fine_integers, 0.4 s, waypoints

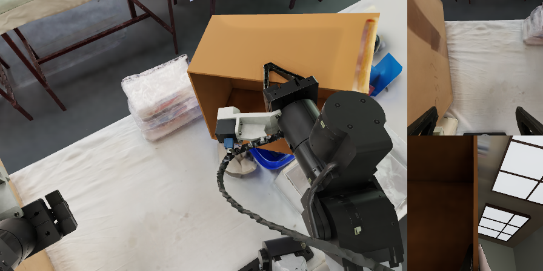R 258 -232 424, 96 -25 -15, 20 20 96, 5. L 273 197 302, 47 -2 -88, -1 -100 2, 93. Camera 60 7 795, 38 -22 -90, -51 -86 0
25808,-23217,42383,12735,12530,7797,515,27335,19680,30234,30304,-101,7549,9320

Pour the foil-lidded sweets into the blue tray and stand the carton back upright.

25958,-18096,41065,16760,12580,9376,0,27326,19675,30237,30303,-102,7545,9320
